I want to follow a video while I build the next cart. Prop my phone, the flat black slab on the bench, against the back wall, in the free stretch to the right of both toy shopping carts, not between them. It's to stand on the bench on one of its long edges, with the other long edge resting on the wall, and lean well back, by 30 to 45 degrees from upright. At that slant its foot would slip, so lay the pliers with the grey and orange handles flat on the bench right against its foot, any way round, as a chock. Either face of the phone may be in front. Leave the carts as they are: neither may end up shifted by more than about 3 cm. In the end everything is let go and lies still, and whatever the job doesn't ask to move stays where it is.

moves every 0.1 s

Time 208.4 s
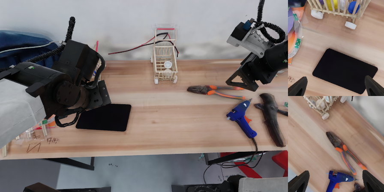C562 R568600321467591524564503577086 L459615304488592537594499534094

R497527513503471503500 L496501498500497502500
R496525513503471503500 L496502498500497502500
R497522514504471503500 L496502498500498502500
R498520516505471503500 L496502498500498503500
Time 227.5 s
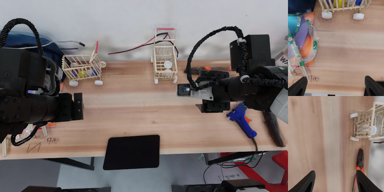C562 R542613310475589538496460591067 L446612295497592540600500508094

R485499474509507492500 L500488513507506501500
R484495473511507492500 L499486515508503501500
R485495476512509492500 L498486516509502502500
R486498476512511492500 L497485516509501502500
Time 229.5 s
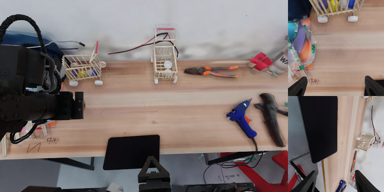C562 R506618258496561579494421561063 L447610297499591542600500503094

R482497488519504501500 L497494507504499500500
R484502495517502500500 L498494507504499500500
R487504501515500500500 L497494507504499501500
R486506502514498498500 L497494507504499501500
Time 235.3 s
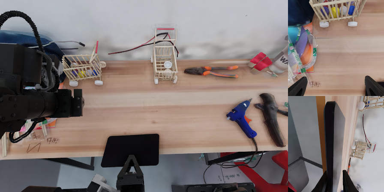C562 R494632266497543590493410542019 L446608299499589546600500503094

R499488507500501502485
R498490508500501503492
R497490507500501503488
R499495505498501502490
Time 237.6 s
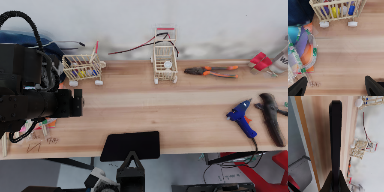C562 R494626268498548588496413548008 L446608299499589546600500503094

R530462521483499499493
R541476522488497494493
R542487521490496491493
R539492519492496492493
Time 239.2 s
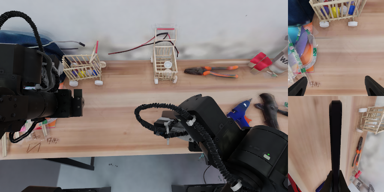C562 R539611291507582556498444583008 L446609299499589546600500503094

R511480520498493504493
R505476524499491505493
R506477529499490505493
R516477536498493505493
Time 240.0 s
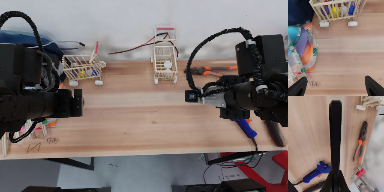C562 R557607306506592540499460592008 L446609299499589546600500503094

R512484548499493504493
R512485549499494503493
R512488550499494503493
R512490551499495503493
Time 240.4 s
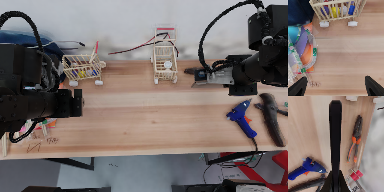C562 R563605319505594533497468595008 L446609299499589546600500503094

R512492551499496502493
R506492538500497502493
R506493537500497502493
R508494539499498502493
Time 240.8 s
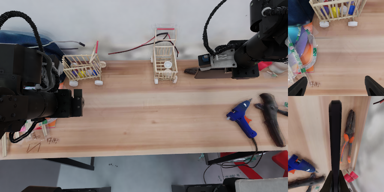C562 R567605330505596528495472596008 L446609299499589546600500503094

R512495548497499502493
R509497538
R508499535499499502493
R507501531497499502493
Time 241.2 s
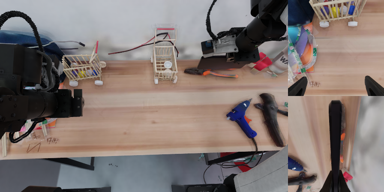C562 R571605341506597524495477597008 L446609299499589546600500503094

R508501535498499502493
R506506533
R503508523499499502493
R501508519
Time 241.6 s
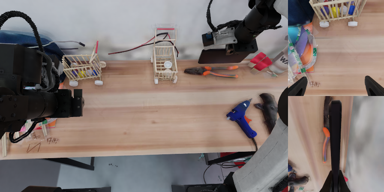C562 R574608349506598521494479598008 L446609299499589546600500503094

R500505518
R500505517
R499505516
R499505516
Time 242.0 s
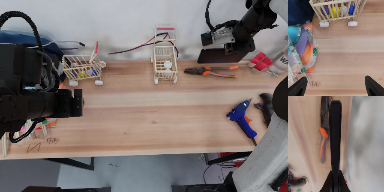C562 R574610351505598520494481598008 L446609299499589546600500503094

R499506516
R499505518503500502493
R498504518503500502493
R498502517504500502493
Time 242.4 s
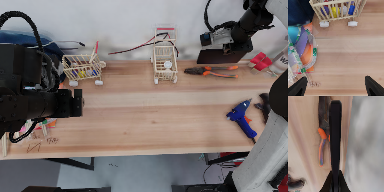C562 R574612353505598519494482598008 L446609299499589546600500503094

R498501514503500502493
R498500513503500502493
R498499513504500502493
R498500511503500502493
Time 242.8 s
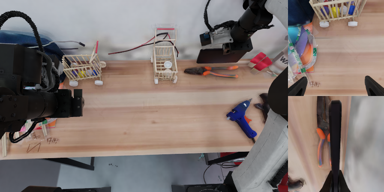C562 R574612354505598519494482598008 L446609299499589546600500503094

R498500511503500502493
R497500511503500502493
R497500511503500502493
R498500511503500502493
R498500511503500502493
R498500511503500502493
R497500511503500502493
R497500511503500502493
R498500509503500502493
R497500509503500502493
R497500509503500502493
R497500509503500502493
R497500509503500502493
R497499509503500502493
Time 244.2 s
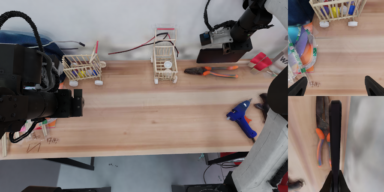C562 R574612354505598519494481598008 L446609299499589546600500503094

R498500508503500502493
R498499507
R498499506
R499499506
R499499506
R499499506
R499499506
R499499506
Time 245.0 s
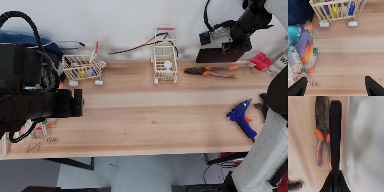C562 R574612354504598519494481598008 L446609299499589546600500503094

R499499506
R499499506
R499499506
R500499505
R500499504
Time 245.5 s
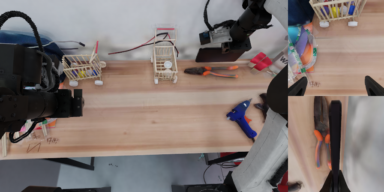C562 R573612355504598520494480598008 L446609299499589546600500503094

R500499503
R500499502
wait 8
R500505500499500500493
R500509500
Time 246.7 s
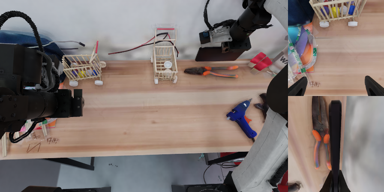C562 R573612356503598521494479598008 L446609299499589546600500503094

R500510500
R500511498498500500493
R500513496497500500493
R500515494496500500493
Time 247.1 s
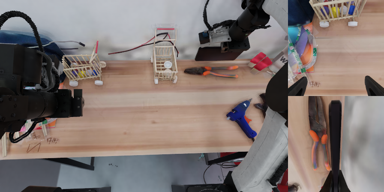C562 R574613357504598522494478597008 L446609299499589546600500503094

R499516491495500500493
R499517489495500500493
R499515489495500500493
R500513490496500500493
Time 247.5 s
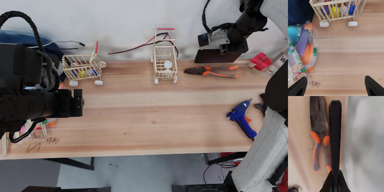C562 R573616357503598520494480598008 L446609299499589546600500503094

R500509492497500500493
R500509492496500500493
R500508491496500500493
R500508491496500500493
R500508491496500500493
R500508491496500500493
R500508491496500500493
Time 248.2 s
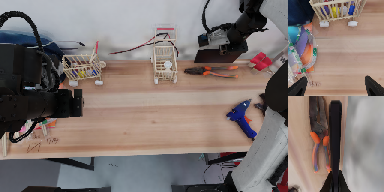C562 R573616356503598520494480598008 L446609299499589546600500503094

R500508492496500500493
R500506493
R500503495
R500503495
R500502496
R500502496
R500502496
R500502496
R500502496
R500502496
R500502496
R500502496
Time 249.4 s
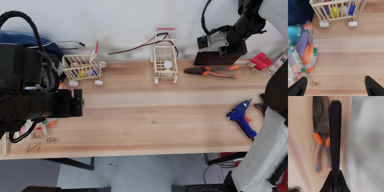C562 R573618355503598518494482598008 L446609299499589546600500503094

R500501497
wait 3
R501500496
R501500493
R501500493
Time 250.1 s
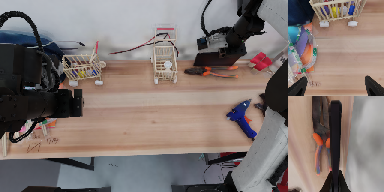C562 R573619355503598518494482598008 L446609299499589546600500503094

R501498494
R501497494
R501498494
R501498494
R501498494
R501498494
R501497494
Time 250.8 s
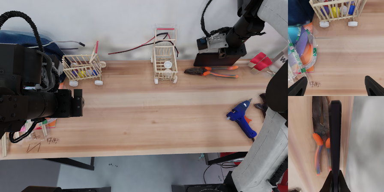C562 R573619355503598519494482598008 L446609299499589546600500503094

R501498494
R501497495
R500497495
R500497495
R501497495
R501498497
R500498500
R500498500499500499514
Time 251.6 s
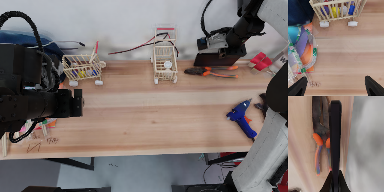C562 R573619355503598519494481598008 L446609299499589546600500503094

R500498500499500499507
R501498500499500499505
R501498500
R501498500
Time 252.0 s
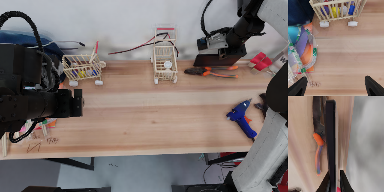C562 R573619355503598519494482598015 L446609299499589546600500503094

R501498500
R501498500
R502500504501500501500
R503502509502499503500
R503501513505499503509
R502500518508499503509
R500501523511499502512
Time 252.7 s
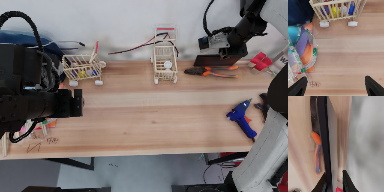C562 R574618355502598520495480598023 L446609299499589546600500503094

R499501527514498502508
R499502529516498502512
R499499532518498501508
R500497528519498501513
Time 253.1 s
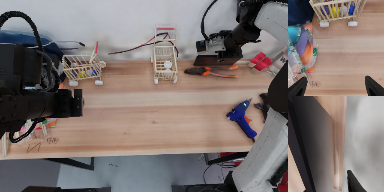C562 R574624359500596527495473596040 L446609299499589546600500503094

R500494523519499500510
R500489521517499500515
R501482524517499500510
R501476524516499500512
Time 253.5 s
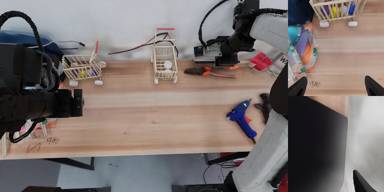C562 R573629360500594533495467594058 L446609299499589546600500503094

R501474519513499500508
R501473515511499500505
R501471514510499500500
R501463509510499500500
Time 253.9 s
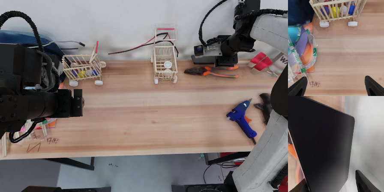C562 R573628361500594535495465594065 L446609299499589546600500503094

R501456504510499500500
R501447493509499500500
R501445482508499500500
R500447471505499501500
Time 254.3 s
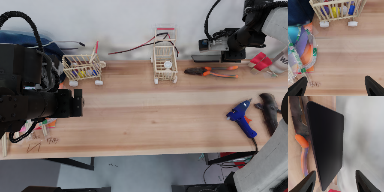C562 R574616358501591541496459591065 L446609299499589546600500503094

R500450465503498501500
R499456462501498501505
R498463460500497501505
R497475467500497501500
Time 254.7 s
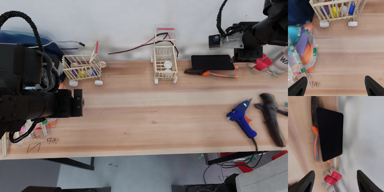C562 R575603347501590544496457590069 L446609299499589546600500503094

R497484477500497501500
R497491485
R497493489
R498491489
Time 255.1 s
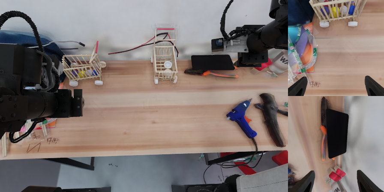C562 R575602342500591542496458591069 L446609299499589546600500503094

R498488490
R498488493502498501500
R498490496
R498492498
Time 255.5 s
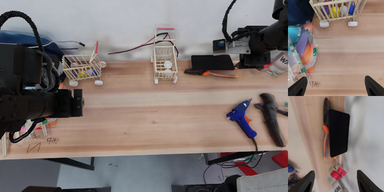C562 R575601341500591542496458591069 L446609299499589546600500503094

R498492499
R498491499
R498491500502498500500
R498491500502498500500
R498491500502498500500
R498491500502498500500
R498491500502498500500
R498491500502498500500
R498491500502498500500
R498491501503498500500
